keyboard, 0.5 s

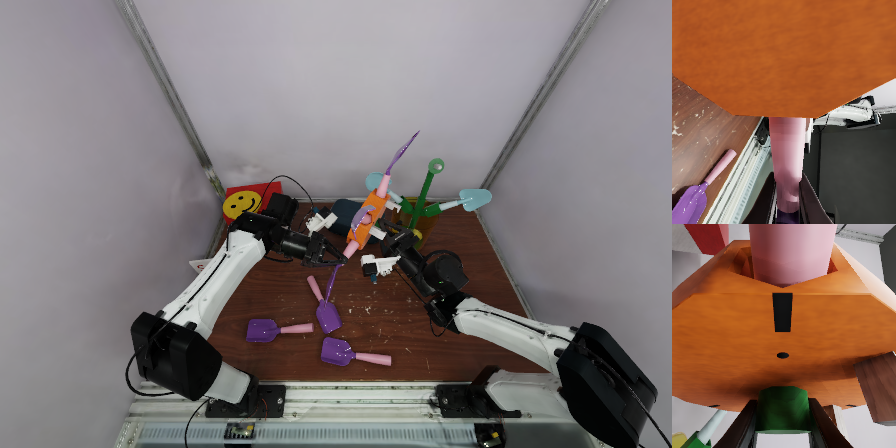R 117 487 397, -55 -21 81, 4 -97 -23, 32. L 8 501 305, 93 31 -17, 24 -91 -35, 17. Camera 800, -1 77 64, 100 1 0

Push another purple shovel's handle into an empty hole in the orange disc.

R> a4 f1 s4 q1 x32 L> d5 r1 w10 x17
